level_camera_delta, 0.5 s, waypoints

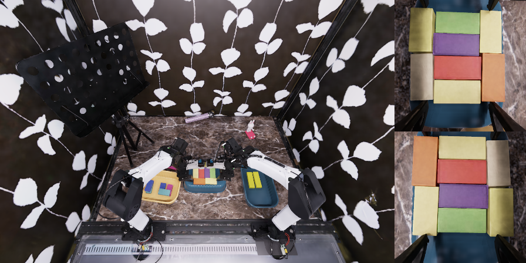R 124 806 363, -47 88 1, -1 -1 100, 81. L -19 814 362, 48 88 0, 0 0 -100, 81. Camera 899, 1 78 62, 100 -2 0

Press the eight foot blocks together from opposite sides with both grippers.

R506504496499499498499 L490498496501500504499
